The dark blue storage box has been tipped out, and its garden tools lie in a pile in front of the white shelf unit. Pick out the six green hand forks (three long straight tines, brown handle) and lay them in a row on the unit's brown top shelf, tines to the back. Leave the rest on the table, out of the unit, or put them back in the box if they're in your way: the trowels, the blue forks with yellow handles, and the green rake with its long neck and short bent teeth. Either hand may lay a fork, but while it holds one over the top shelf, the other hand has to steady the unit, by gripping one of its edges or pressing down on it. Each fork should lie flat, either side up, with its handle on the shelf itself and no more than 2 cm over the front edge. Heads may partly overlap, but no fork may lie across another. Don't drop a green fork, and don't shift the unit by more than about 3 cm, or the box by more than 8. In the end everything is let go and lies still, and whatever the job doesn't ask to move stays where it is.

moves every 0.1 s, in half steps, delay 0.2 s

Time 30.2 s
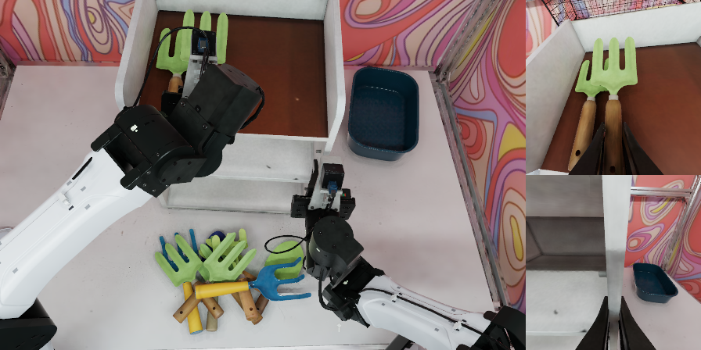C562 R536666341502505600600500498012 L485631350491553584599515501022

L497530497489504509500
L498520496492504506500
L498520496492504506500
L498520496492502506500
L497498499496502506514
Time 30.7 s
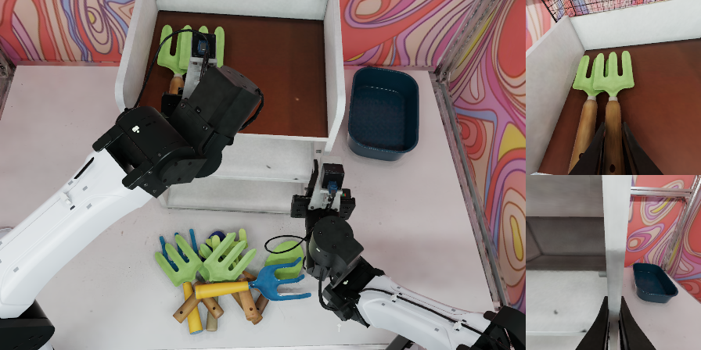C562 R536666341502505600600500498012 L484633351490553584599516501022

L499476503500500506512
L498446512515500505506
L501422517529498501500
L497408519539496501500
L498390520547494498500
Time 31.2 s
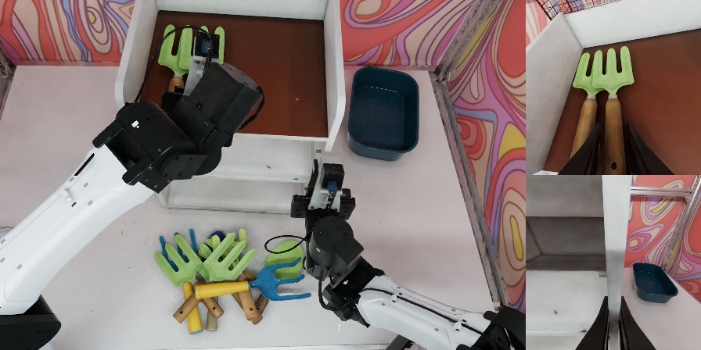C562 R536666341502505600600500498012 L484633350490556582598521498034

L494386490550494495500
L491380456550494490500
L490388450543494489500
L490398439536494483500
L486424434528492484500
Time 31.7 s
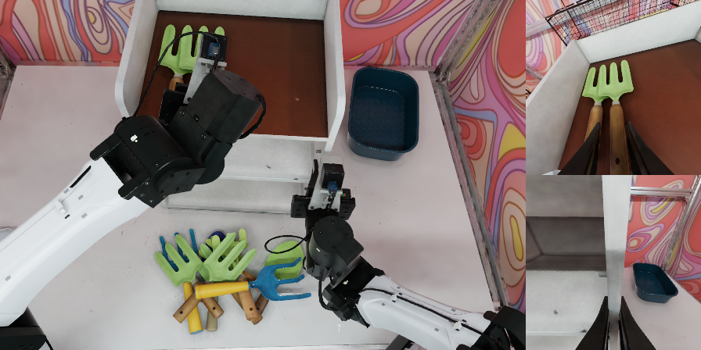C562 R536666341502505600600500498012 L484627349489544589596529498034

L486450419521492487500
L488452436518490486500
L486474441510500487500
L485496443501510491500
L484498450499512492500
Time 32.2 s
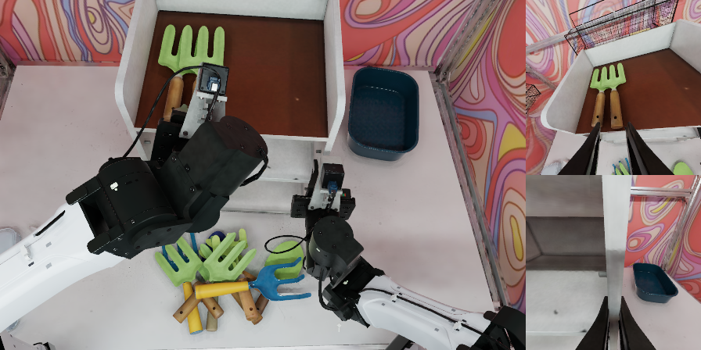C562 R536666341502505600600500498012 L486622335492537592596529496034

L498502453495522489500
L509512455491530489500
L516530454484538494500
L525530455484542494500
L529528455484544492504
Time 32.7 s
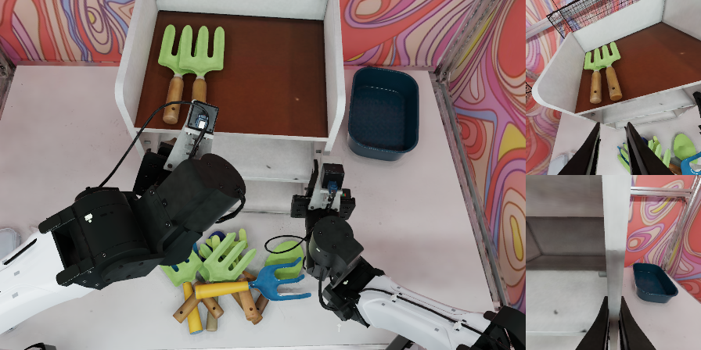C562 R536666341502505600600500498012 L482631326500547588592534481034

L531528455484546492500
L532526457484546492500
L534524456484546492500
L533526458484546494500
L533526460484546494500
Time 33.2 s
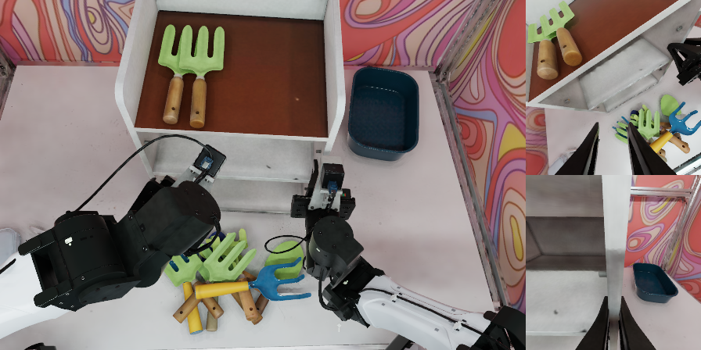C562 R536666341502505600600500498012 L483646315519565574581533451037

L533528460484546494500
L535526459484548492500
L535526459484548492505
L535526459484548492505
L535526459484548492500
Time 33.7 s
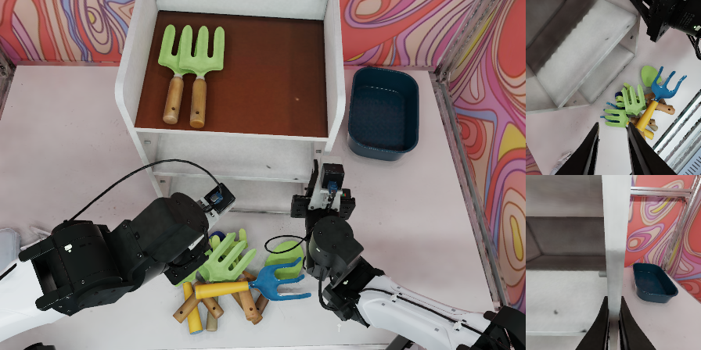C562 R536666341502505600600500498012 L484661305531580551561525425038

L535528459484548492500
L535524464486546493500
L535522468488542492500
L534518477491536493500
L530506488495524493500
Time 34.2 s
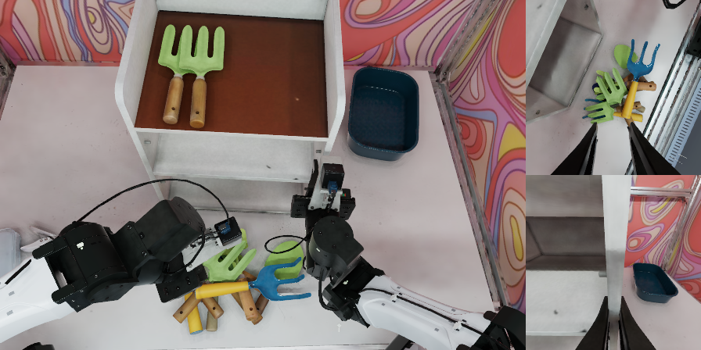C562 R536666341502505600600500498012 L485673296538589526537511408042

L527502493497520493500
L526500496499516492500
L523502497499516492500
L521502498500514494500
L522500500500512494500
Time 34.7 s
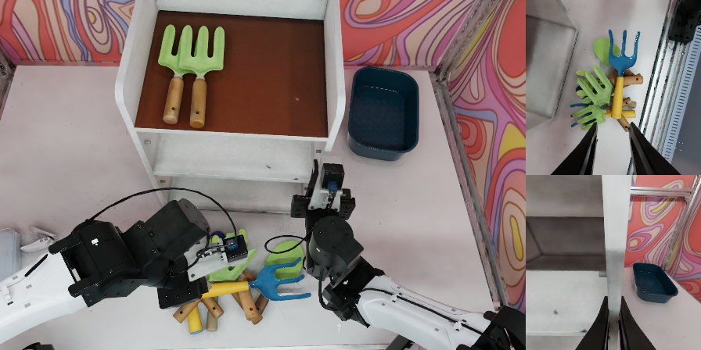C562 R536666341502505600600500498012 L487678291540591513523504403042

L523498499500512494500
L522500500500512494500
L520500501501510493500
L519494505503506492500
L519490509503504492500
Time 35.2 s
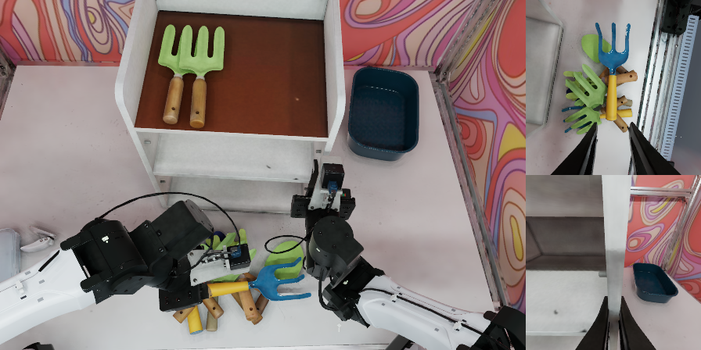C562 R536666341502505600600500498012 L487681289539592506516500401042

L522486511505502491500
L520484511505500491500
L520482511507500491500
L520482511507500491500
L520482511507500491500
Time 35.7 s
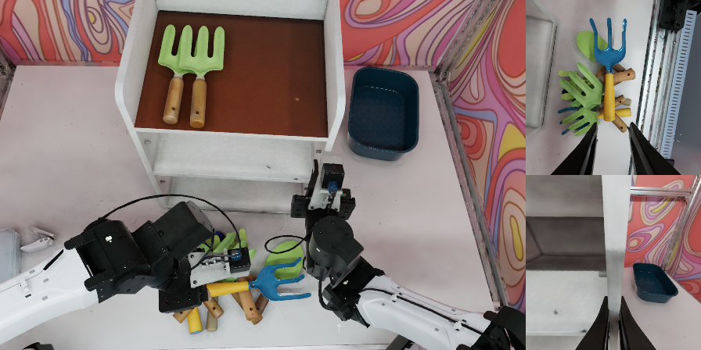C562 R536666341502505600600500498012 L487682288539592504514498401042

L518484512505500491500
L515484511506500493500
L512486508504500494500
L509490505
L503496503
L500500500
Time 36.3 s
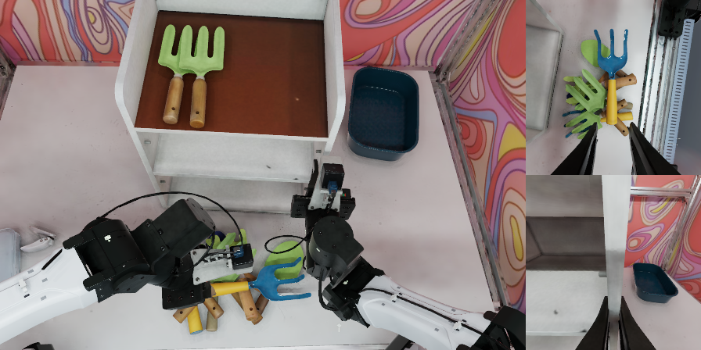C562 R536666341502505600600500498012 L489680290542591506514500401042

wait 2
L504522498
L506542500
L509572501499498503500
L508598499498496505500
L509584501499496503500
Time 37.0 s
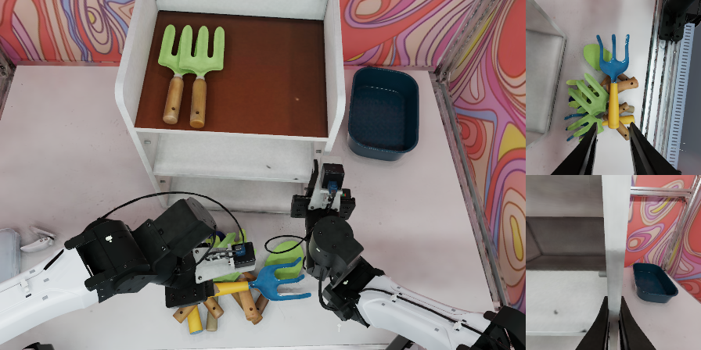C562 R536666341502505600600500498012 L491682291544590507514501401042

L510566504
L513552510504494498500
L511550506504494498500
L506554504
L499540503501496502495
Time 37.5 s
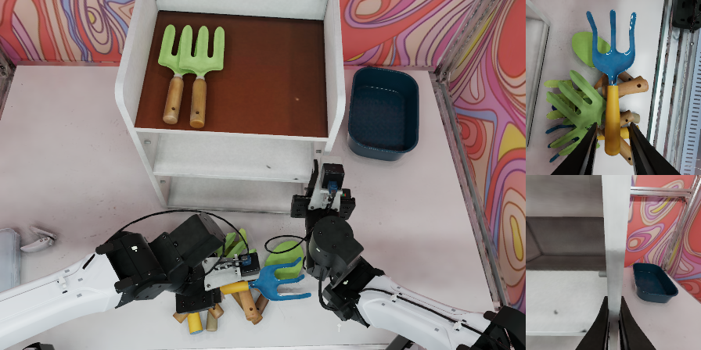C562 R536666341502505600600500498012 L493695290543590506514500401042

L497526503501496502495
L494516500502496504492
L490516498500496504492
L488518496499496507492
L488518496499496507492
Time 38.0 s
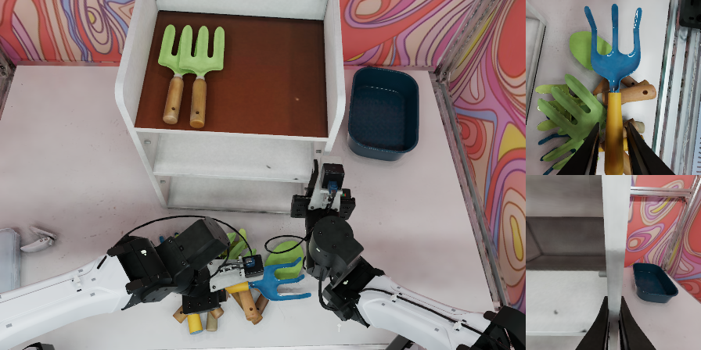C562 R536666341502505600600500498012 L495699291544589507514501401033

L488516496498498505492
L490512496500498504492
L492508497499498503492
L492508497499498503495
L490508498499500503495
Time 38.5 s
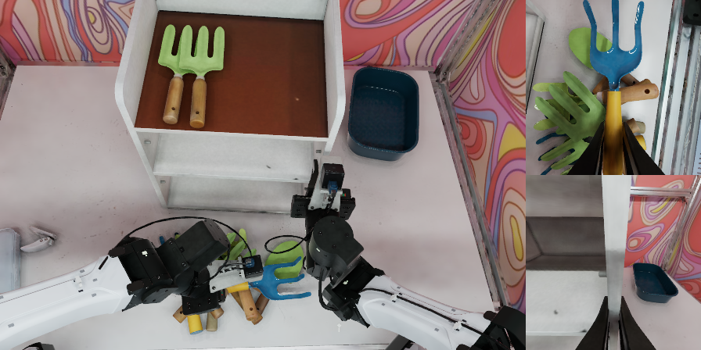C562 R536666341502505600600500498012 L494700291543590508516501401024

L491484495500500504506
L491458495
L482440494
L479422496
L484422498
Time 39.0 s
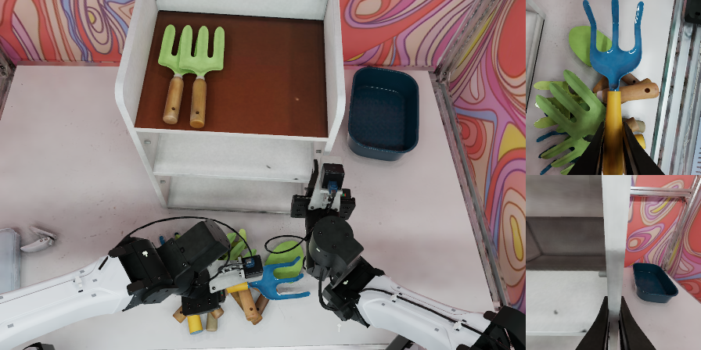C562 R536666341502505600600500498012 L493699291541591507516501401024

L488432498502502495500
L494452500
L496464502
L502466504501502493500
L507464506503502492500
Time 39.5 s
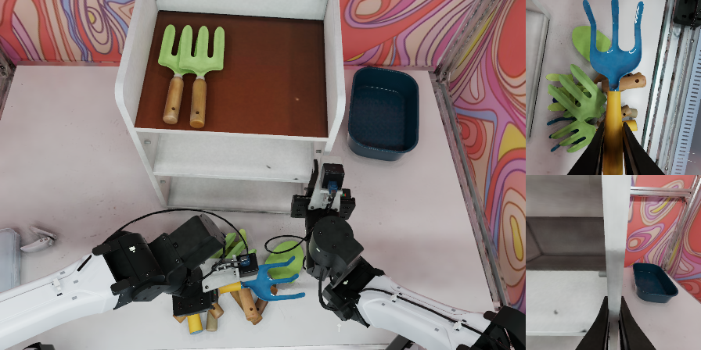C562 R536666341502505600600500498012 L490693289538592506516500401024

L509462507504502490500
L510462509504502490500
L509466507504502490500
L506478504503502492500
L504492498
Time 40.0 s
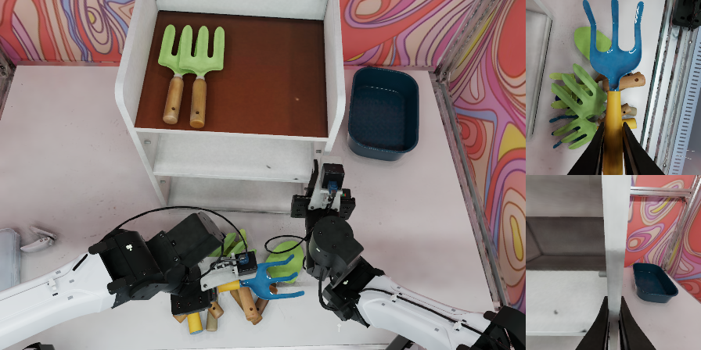C562 R536666341502505600600500498012 L490690290540592507517500401024

hold
hold
hold
hold
L483480501501492497500
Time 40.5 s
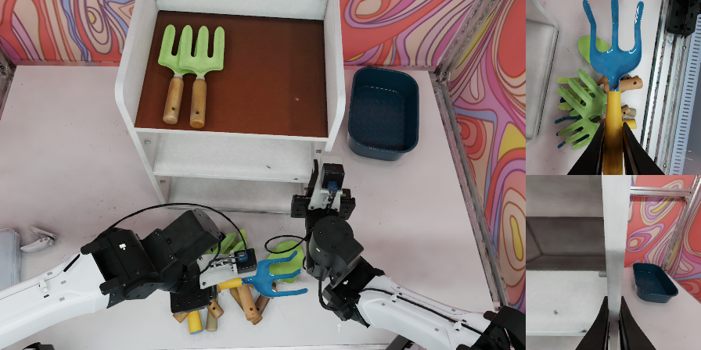C562 R536666341502505600600500498012 L491688290542590507516501401024

L463458500502484495500
L437422500502470488500
L418400500503460486500
L407392500500452485500
L403392501498448486500
L399412503495446489500
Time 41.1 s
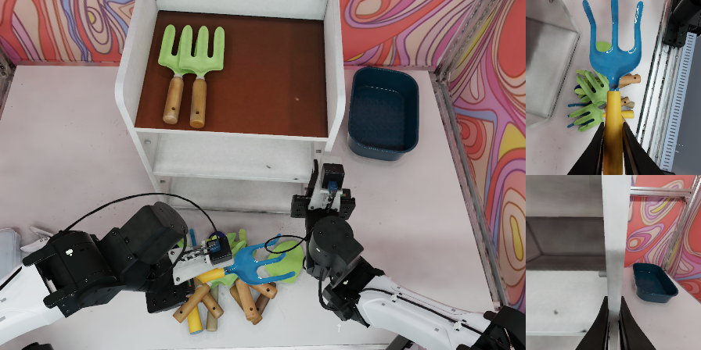C562 R536666341502505600600500498012 L482674290549586516528502404024

L397430502494444492500
L398466503491444495500
L399490507490442498500
L431508507490458502500
L444534510491464504500
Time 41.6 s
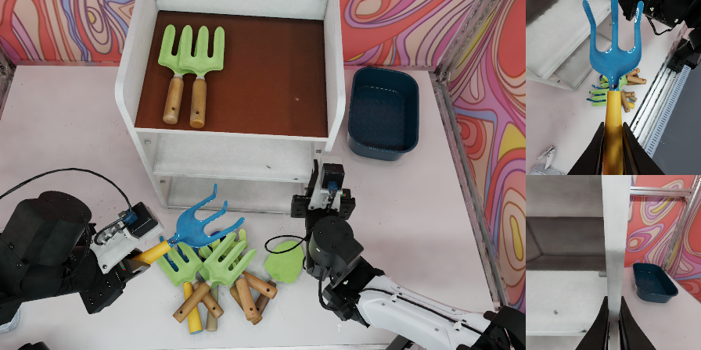C562 R536666341502505600600500498012 L463656292550579535558499418024

L446558516489464505500
L443564519489462505500
L450568521493464503500
L460572523495470504500
L461584525495470504500
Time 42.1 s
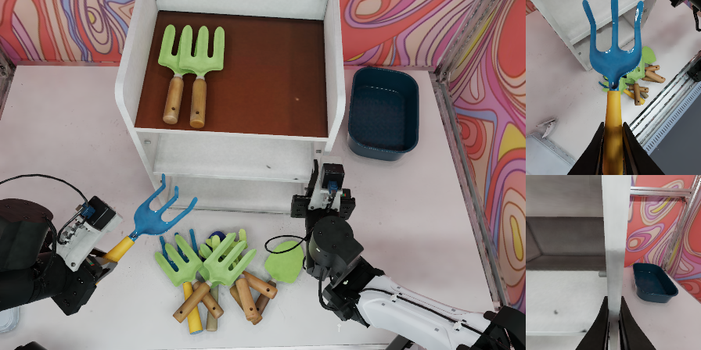C562 R536666341502505600600500498012 L450662293540582541576496435024

L470562527498474505500
L474560530500476504500
L473564533502476504500
L465584532499472507500
L472566527500476504500
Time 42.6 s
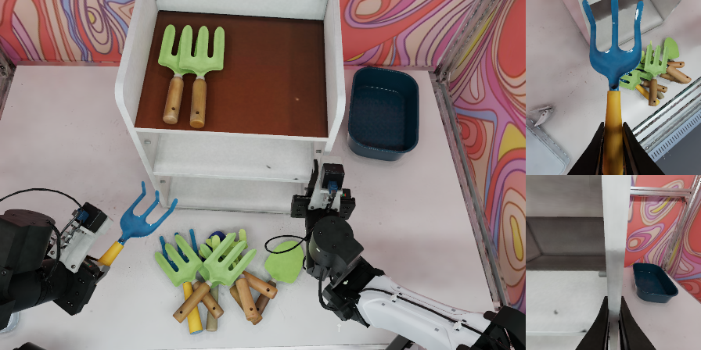C562 R536666341502505600600500498012 L444675295531585541584495447024

L473562529502478506500
L471564534504476505500
L465580532500472506500
L472564527500476506500
L473564529500476506500
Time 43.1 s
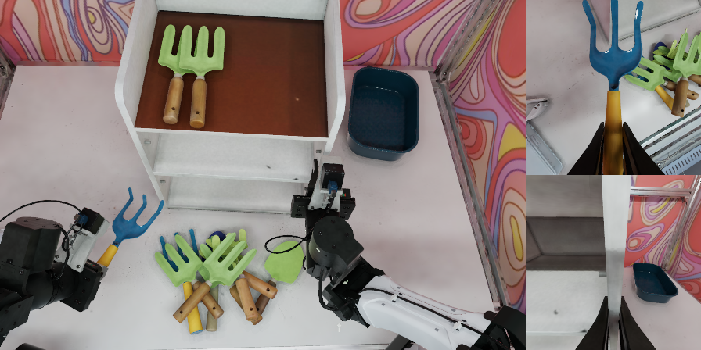C562 R536666341502505600600500498012 L438690297523588542591496458024

L470566532502476506500
L466576527500474506500
L469568524500478506500
L479554524504484505500
L486544523506488504500
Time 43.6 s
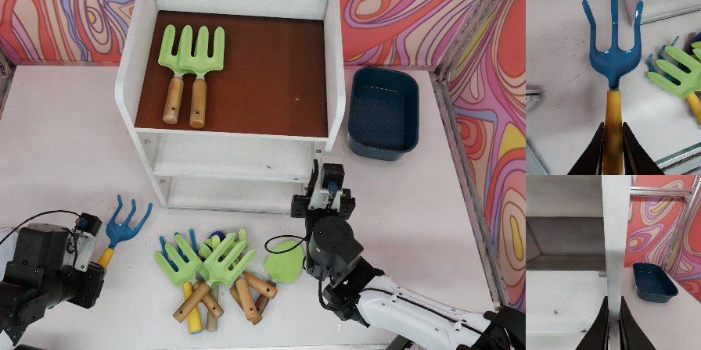C562 R536666341502505600600500498012 L433703299516590540595497469024

L488540518506490504500
L488536514503490503500
L489530511503490503500
L489528509503490503500
L490528506502490504500
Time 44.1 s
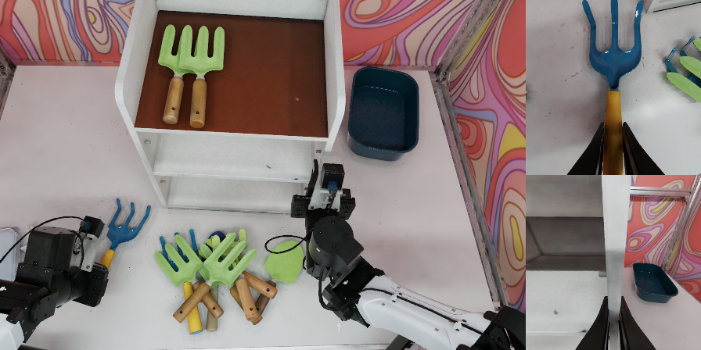C562 R536666341502505600600500498012 L432711301514590541596498472024

L489532505500492504500
L488532503500492504500
L490526502502492504500
L488522498499492503500
L490518496497492503500
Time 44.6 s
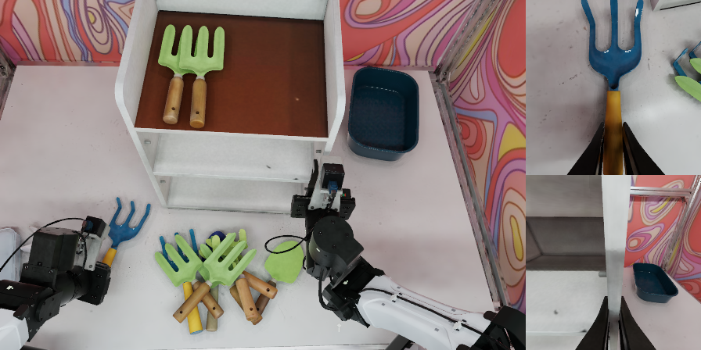C562 R536666341502505600600500498012 L432714302514589543596498473024

L489518494497492503500
L491518493497494503500
L491518493497494503500
L490518491495494504500
L491518489493494505500
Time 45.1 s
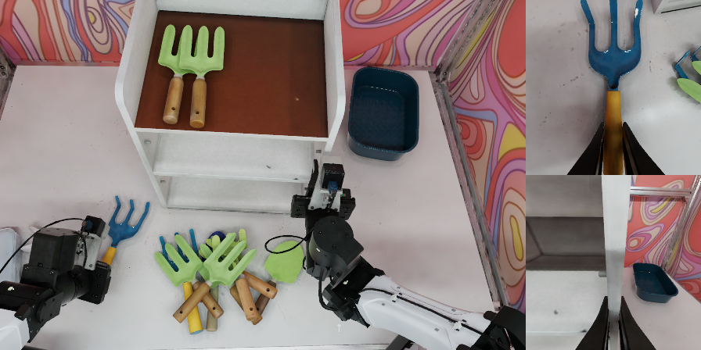C562 R536666341502505600600500498012 L432714303513588545596499474024

L492516486493496503500
L494514485493498503500
L494514485493498503500
L494514485493500503500
L497502493493500503518
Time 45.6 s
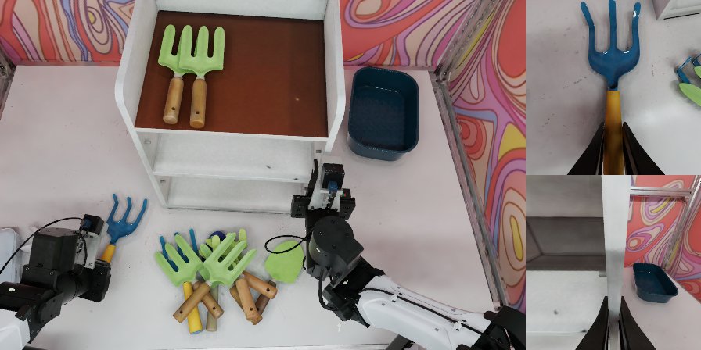C562 R536666341502505600600500498012 L432714304512588546597499476024

L500490500493500503518
L502480499494500502512
L500500500500500500500
hold
hold
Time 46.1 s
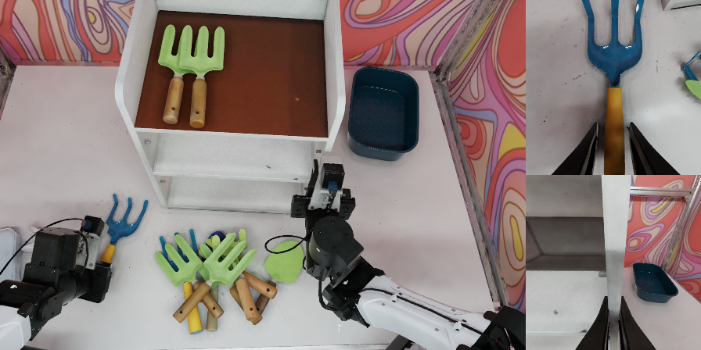C562 R536666341502505600600500498012 L431715303511589543597499477041

L503498501
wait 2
L503496501
L503492501
L502484499
L502476499
L502458499
L502440506
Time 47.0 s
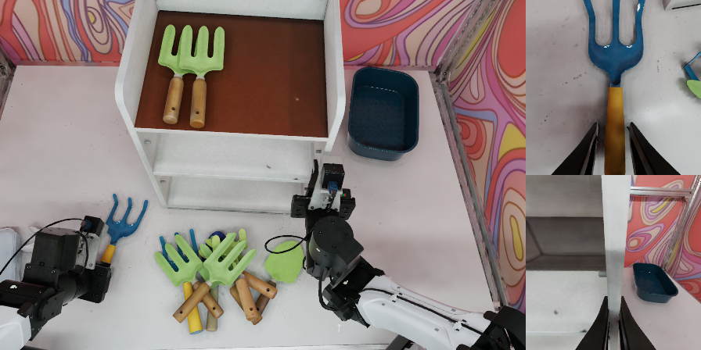C562 R536666341502505600600500498012 L431715303511590543597500477041

L504412500505506496500
L505396487504510494500
L526396459504520490500
L546404438503532486500
L569436430500534489500
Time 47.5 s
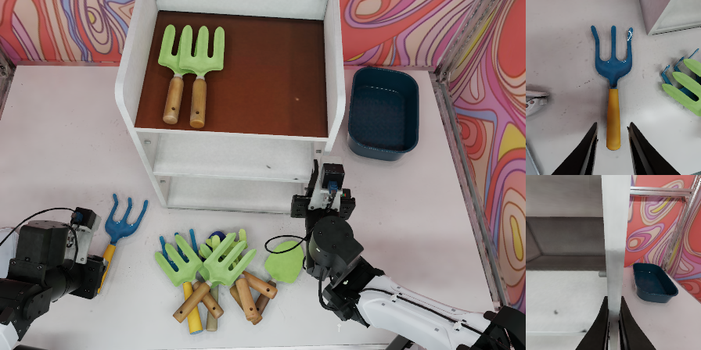C562 R536666341502505600600500498012 L431702304513587547597499476041

L582460436499534492500
L580472447500524496500
L572476464503512497500
L569470478507504497500
L569466489512500497500
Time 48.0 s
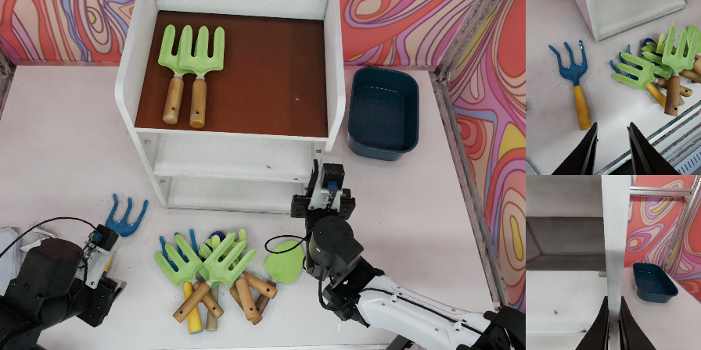C562 R536666341502505600600500498012 L447692291530585543587494451041

L574466495513498495500
L578464500517498493500
L578462505517498489500
L559460512516494487500
L553460513516494487500
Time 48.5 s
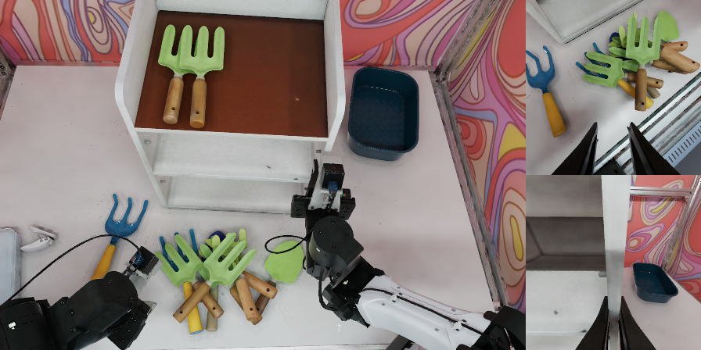C562 R536666341502505600600500498012 L461692284533586540580498440041

L548462511514496488500
L551462507512500488500
L546466507511500489500
L540466507509500490500
L535468507509500490500
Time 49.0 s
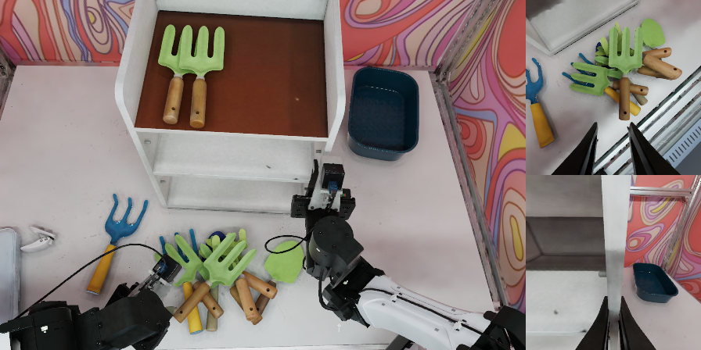C562 R536666341502505600600500498012 L469692283534584543578500438041

L534468508510500492500
L531470507510500492500
L531470507510500492500
L529468507507498491500
L525470509507498491500
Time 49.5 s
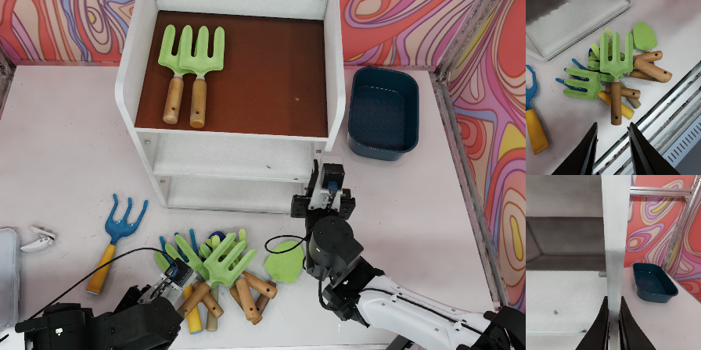C562 R536666341502505600600500498012 L474691282535583543576501436041

L519470509507498491500
L515472509507498491500
L514474507506498493500
L512474508506498493500
L512474508506498493500
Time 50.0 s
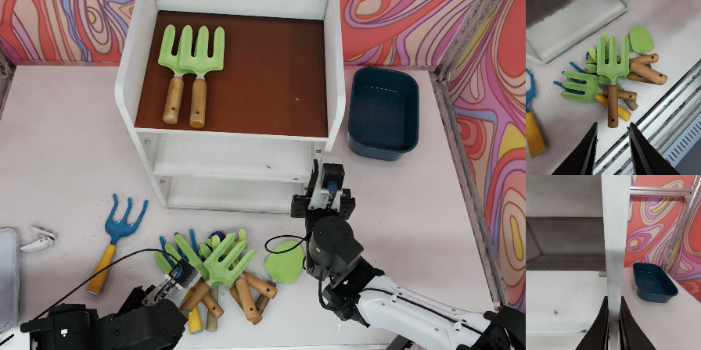C562 R536666341502505600600500498012 L475691282536582544576501435041

L510478509504498494500
L507486506
L503492503
hold
hold
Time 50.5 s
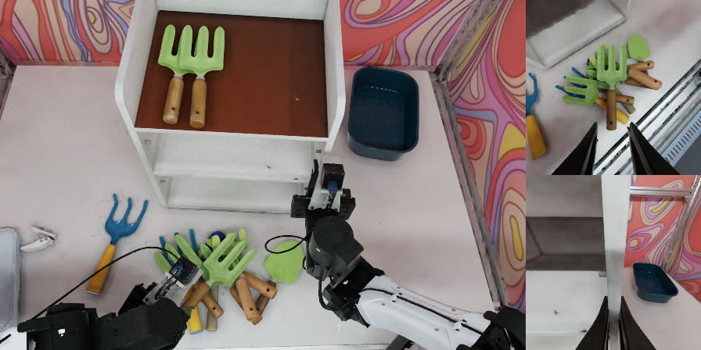C562 R536666341502505600600500498012 L477688283538580546577500436041

hold
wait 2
L503520501
L503540503
L507570506
L502598506
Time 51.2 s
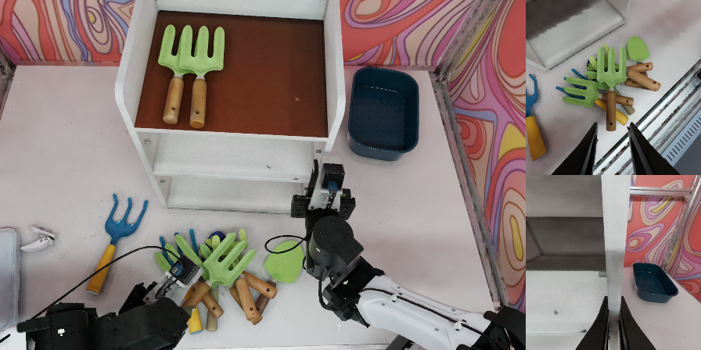C562 R536666341502505600600500498012 L478687283539580546577499436041

L502582506
L509560507
L516544508502502495500
L515548509
L507552506
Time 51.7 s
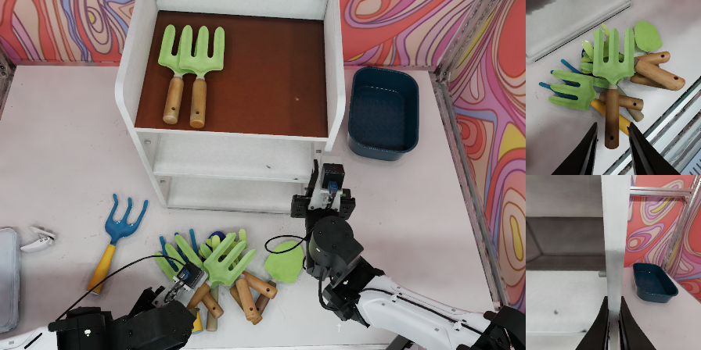C562 R536666341502505600600500498012 L478700284537580547578500437041

L502538504500504500495
L500524500500506500495
L499516498498506501492
L494518496497506503492
L491520493498506505492
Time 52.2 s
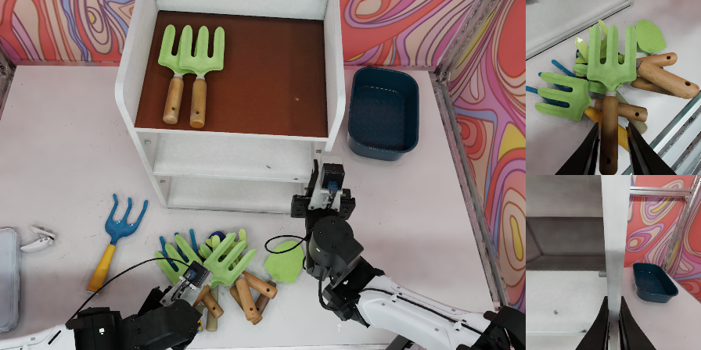C562 R536666341502505600600500498012 L481705286539579548578499438036

L490522491498506505492
L491518493498504505492
L493512494498502505492
L498506496499502503492
L498506496499502503495
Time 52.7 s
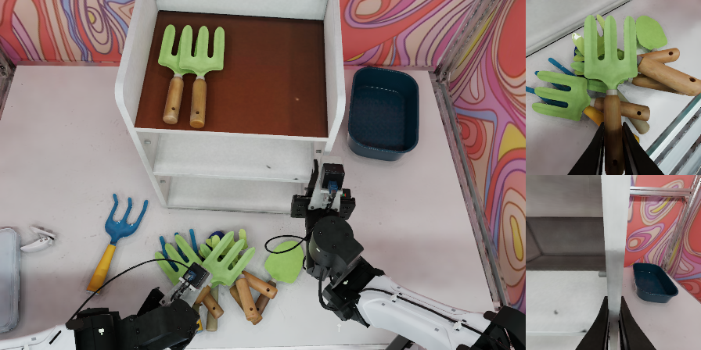C562 R536666341502505600600500498012 L480706285539579547577500436023

L497506497499502503495
L497486499499500503506
L497468499
L495436498
L494404496
